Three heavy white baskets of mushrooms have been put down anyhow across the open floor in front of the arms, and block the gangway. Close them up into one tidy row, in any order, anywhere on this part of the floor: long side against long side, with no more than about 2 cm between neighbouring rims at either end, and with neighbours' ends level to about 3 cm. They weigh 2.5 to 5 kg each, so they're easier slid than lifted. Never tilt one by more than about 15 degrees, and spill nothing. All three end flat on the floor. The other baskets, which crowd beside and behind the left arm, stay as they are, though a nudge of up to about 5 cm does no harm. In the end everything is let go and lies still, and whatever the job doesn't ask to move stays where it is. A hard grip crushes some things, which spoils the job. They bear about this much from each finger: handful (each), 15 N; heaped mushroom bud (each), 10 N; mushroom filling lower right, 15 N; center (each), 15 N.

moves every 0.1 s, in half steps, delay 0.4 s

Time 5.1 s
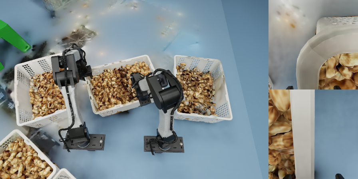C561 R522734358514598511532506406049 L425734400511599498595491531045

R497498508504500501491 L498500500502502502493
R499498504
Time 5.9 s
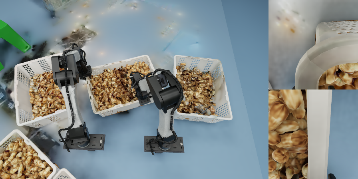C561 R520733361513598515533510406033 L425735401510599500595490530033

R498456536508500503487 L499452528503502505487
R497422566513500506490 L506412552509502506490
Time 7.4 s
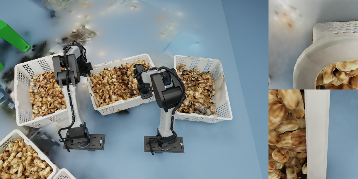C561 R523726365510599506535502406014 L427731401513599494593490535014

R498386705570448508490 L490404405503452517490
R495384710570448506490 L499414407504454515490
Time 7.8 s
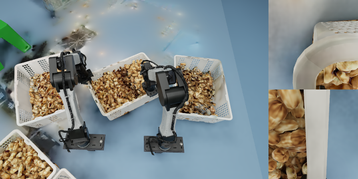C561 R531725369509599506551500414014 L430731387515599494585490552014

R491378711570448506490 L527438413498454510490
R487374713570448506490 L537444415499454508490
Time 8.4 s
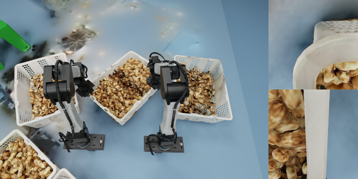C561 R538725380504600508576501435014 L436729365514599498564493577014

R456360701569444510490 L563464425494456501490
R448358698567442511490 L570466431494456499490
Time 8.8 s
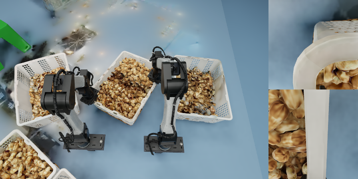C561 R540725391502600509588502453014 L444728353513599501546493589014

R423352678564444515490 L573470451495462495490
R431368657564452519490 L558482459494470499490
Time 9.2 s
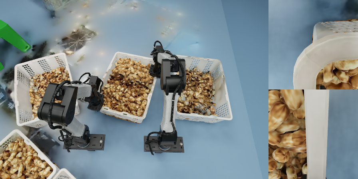C561 R541725401501600509596502473014 L455727344512599504526493596014

R471382613569478524490 L529508495509490508490
R485398601565484521490 L525508510515494509490
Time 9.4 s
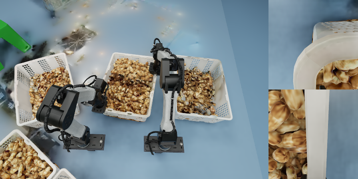C561 R541725406500599510598502482014 L460727342511599505517493598014

R496410595562490519490 L523508522519496507490
R494424586553490511490 L517506521516494503490
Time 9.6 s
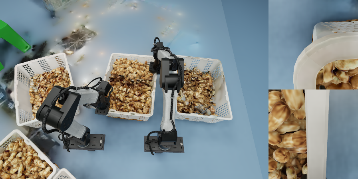C561 R541726408499599511599503487014 L463728340510599506513492599014

R491442578542490505490 L515506521512494500490
R489456565532490501490 L511500516506494499490
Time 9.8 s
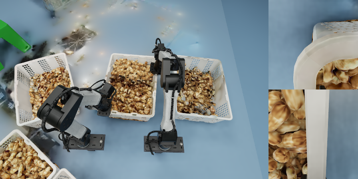C561 R542728407496599512599506487014 L465730339507599509512491599014

R489474551524490500490 L506496511500494500490
R497492530516494499505 L499496504498496502505
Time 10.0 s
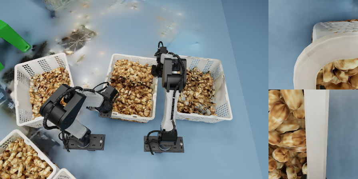C561 R543732406492599513599510486014 L465732338504599511513489598014

R505510509508498499500 L492498499493498503500
R500508500504496499523 L482494477487498508522
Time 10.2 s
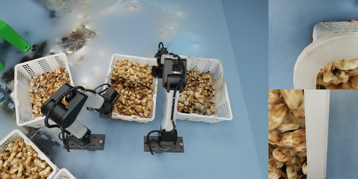C561 R543733405491599513599511487014 L465734338503599512513488598014

R495504491500494500523 L471490457477498514522
R501464492498494500514 L474454459480498513514
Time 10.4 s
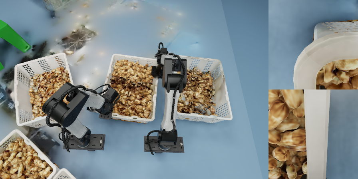C561 R543733405491599513599511487014 L465734337503599511513489598014

R509422497 L485418471487498508500
R512394510506496499500 L494396487495512503500
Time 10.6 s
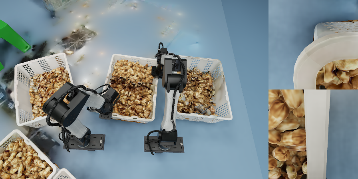C561 R543733405491599513599511487018 L465734337503599511513489598018

R516370525514496498500 L499394496502526502500
R521384518515496494512 L470424523500542512513
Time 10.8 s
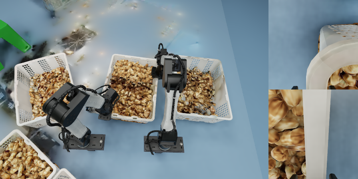C561 R543734404491599513599510487036 L464734335500600507514493599035

R529412499512496492512 L442448553501552520513
R546444465504498488507 L394470600499554530507
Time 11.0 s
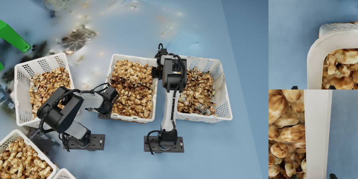C561 R543732404491599511599510488036 L464727336501600509514491599035

R563462440500498488500 L364480631498556536500
R571474425498500486500 L349490653498560538500
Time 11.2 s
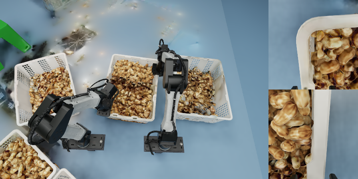C561 R543724406491598515599510490039 L465719338504599513520487597038

R575478429500500486500 L348492659500566536500
R571480437505498485500 L353494664502572535500
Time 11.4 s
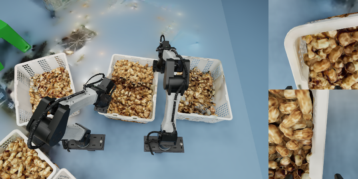C561 R544718407493598519599509491047 L461715343502599514529486595047

R570482445509496483500 L354496670504572535500
R572484447509496483500 L355500676504572535500
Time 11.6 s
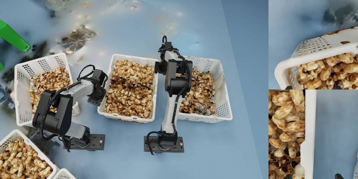C561 R548717401495599517599506491048 L450715354496599514538489592047

R571486451511496482500 L353504676505570533500
R571492453511498482500 L351510674505566533500
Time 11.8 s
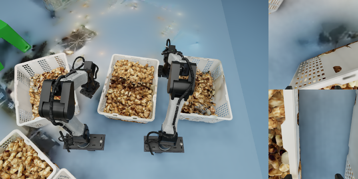C561 R553717393498599513599503490048 L438715366491599513550494586047

R569496451511498484500 L351512672505562531500
R562502456509500485500 L362516659507552530500
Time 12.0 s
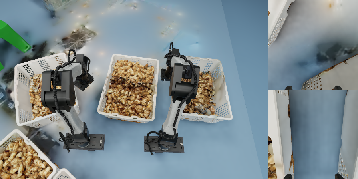C561 R558717387501599513600500490048 L426715379486598515563497578047

R555506461508502487500 L376518645509542528500
R539508474506500489500 L412524601505530519500
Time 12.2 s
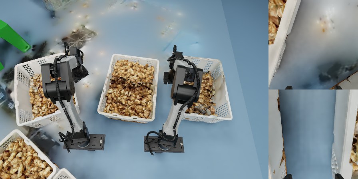C561 R563717382504599513599497490048 L415717393483597519574500567047

R527506486506500491500 L440530569502520514500
R520498501507498493500 L468524533499512508500
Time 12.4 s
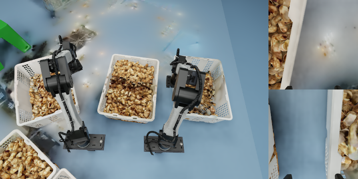C561 R567719376507599512599494490048 L403718407479595524583504556047

R517492507509500495500 L486518514497508504500
R515488507509500495500 L489510506
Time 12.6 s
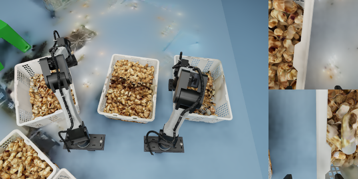C561 R570721372509599511599492489048 L393719418476592530587507548047

R513488504507500495500 L489508506
R514488502505500497500 L489508506
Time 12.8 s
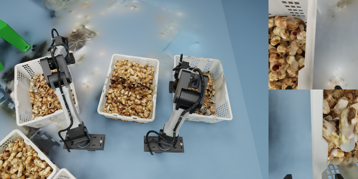C561 R571722370510599511599491489048 L389721423475591532589509544047

R513488504507500497500 L491510505
R512488504507500497500 L491510503
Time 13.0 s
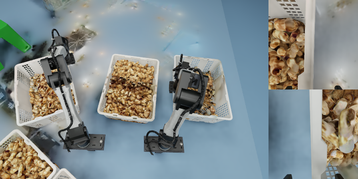C561 R571722370511599512599491489048 L389722424475591532590511542047

R508492503 L496510499
R502496502 L500506500
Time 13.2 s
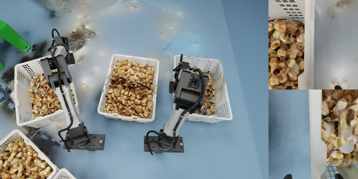C561 R571722370511599512599490490048 L389722424474591532591511541047

hold
hold
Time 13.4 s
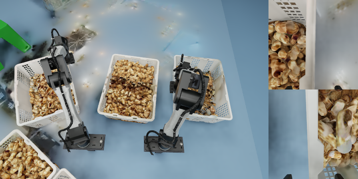C561 R572722370511598513599490489048 L388722424474591532591511541047

hold
R501520492502502498500 L490520500502500500500
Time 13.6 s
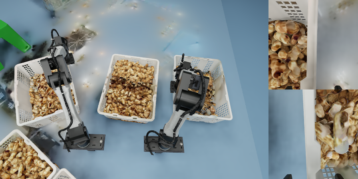C561 R573721371512598515599489489048 L387723424474591532590511541047

R504536488507502497500 L480544501504500501500
R501554482502502498500 L480564499
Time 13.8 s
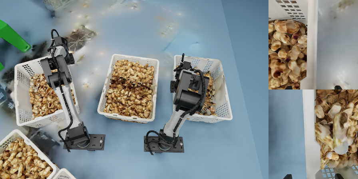C561 R573721371512598515599489489048 L387723424474591532590511541047

R500558490 L486576498502500500500
R498558498500500500500 L499576494500500500500
R495564491493500503500 L507568497500502500500
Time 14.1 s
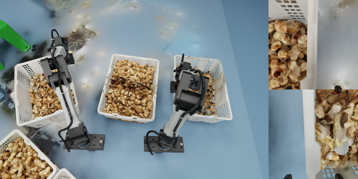C561 R573722370513598515599489489048 L387724424474591532590511541047

R497548493493500503500 L506536503
R498526500 L504508511506502501500
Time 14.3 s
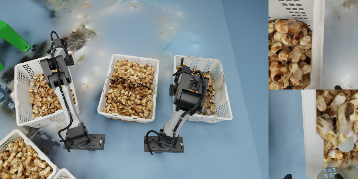C561 R573726367513598515599489489048 L385728424474591531590512542047

R499516504 L504498513508502501500
R500516502 L504496513508502501500
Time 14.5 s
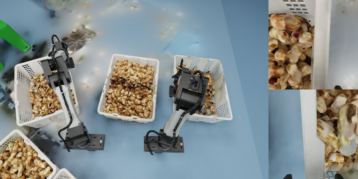C561 R573729367513598516599488488048 L385734422474592529590512542047

R500516500 L502496512508502501500
R498516500 L502496511506502501500
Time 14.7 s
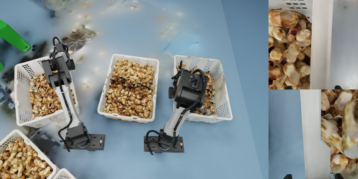C561 R573732367513598515599489489048 L385737422475592528590512542047

R498516500 L503496509506502501500
R498516500498500502484 L503496509506502503485
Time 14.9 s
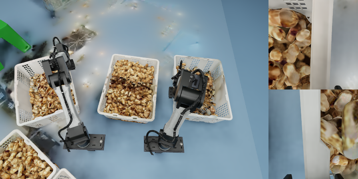C561 R573732367513598516599489488048 L385737422475592529590512542047

R498514500498500502484 L503498509506502503485
R500508502500500502491 L503498505504502501491
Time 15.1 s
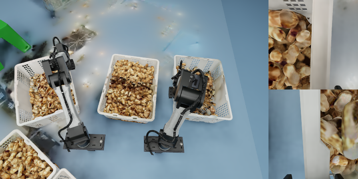C561 R573732367513598516599489489048 L385737422474592529590512542047

L502496502
L502494502
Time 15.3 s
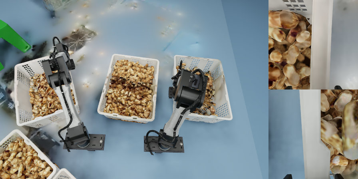C561 R573732367513598515599489489045 L385737423474592530590512542044

R499498504 L502492502
R499500504500500500468 L502494500500500500467
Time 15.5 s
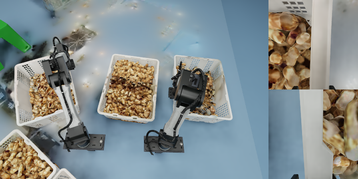C561 R572733366513598515599489489033 L385737423474592530590512542033

R497502504500500500468 L502496500500500500467
R499496504502500500489 L498490502502498500487
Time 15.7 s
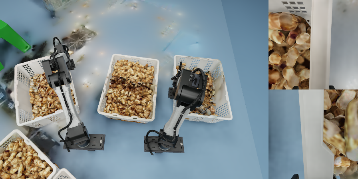C561 R573734366513598514599489489033 L385738423474591531590512542033

R501492506502504502489 L501486504505494495488
R520452540518504499489 L478416533524494500488
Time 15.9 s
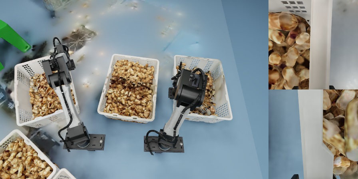C561 R573734366513598514599489489023 L385738423474591531590512542023

R541414572533504495490 L455348563544492505488
R550382586541504497490 L443284584560496506490
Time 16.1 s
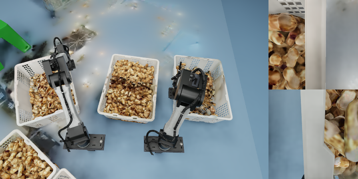C561 R573734366513598514599488490012 L385738423473591531591514539013

R560352599551504498490 L432220604578500507490
R538378577540506503490 L454230616578506507490
R513414553527506507490 L478250628578514509490
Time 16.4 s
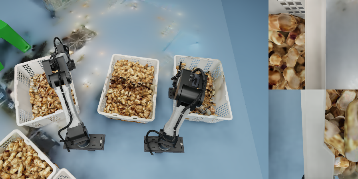C561 R573734366513598514599488491012 L385738423473591531591514539012

R482438525519508509490 L513256650581524514490
R458450497510510516490 L542248669587534515490
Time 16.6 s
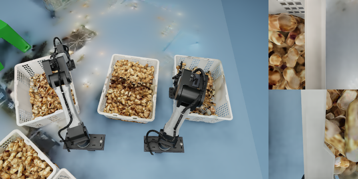C561 R573732366511599513599491491012 L384737423474591531591513539012

R449450491510510516490 L556248672587536513490
R441450486510510516490 L574248677587540513490
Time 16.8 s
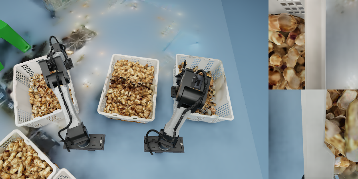C561 R575730366508599514599494491012 L383734422477592533592509539012

R427452474510512516490 L601248685587544511490
R416452468509512518490 L626248692588548509490
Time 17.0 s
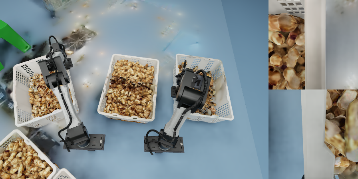C561 R575730366507599514599494491012 L383733422478592533592509539012

R405454462509512520490 L649248698588550507490
R399458463508512524490 L663246700589552503490
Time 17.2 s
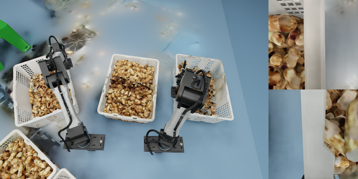C561 R574730366508599514599493491012 L383733422478592533592509538012

R396460466508512524490 L668246695589552501490
R396462468510512524490 L667246690589552499490
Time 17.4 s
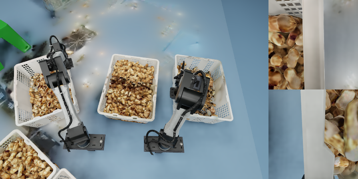C561 R572730364510598514599491491012 L385733423478592533593510535012

R395462474510512524490 L666248682590552497490
R396462480512512524490 L667248674588552495490
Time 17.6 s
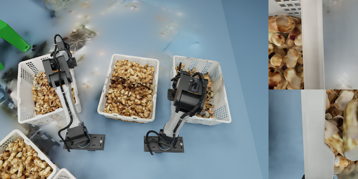C561 R568730361511598514599491491012 L392733425479592534595510531012

R400462489512512526490 L671250665586554492490
R403460496514512527490 L680250658587556490490
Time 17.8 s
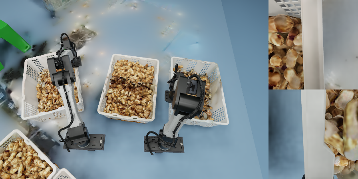C561 R564730358511598514599491490012 L400733428481592535596510526012

R413470502512512524490 L686250647585558490490
R420482505509510522490 L693250640585560488490
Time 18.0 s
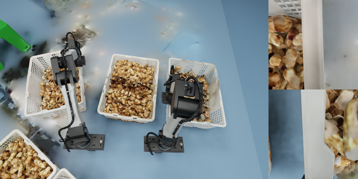C561 R559729355511598514599490490012 L406733430483591537597510521012

R439484522516508515490 L698252625584562486490
R455484539521508506490 L702254613582564483490
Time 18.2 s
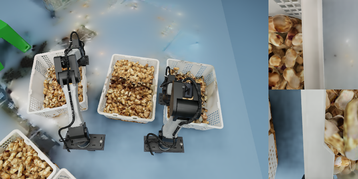C561 R555729354511598514599490489012 L412733431484591537598510517012

R469486552524506500490 L698260598580566481490
R481482566529506495490 L698266590578566481490
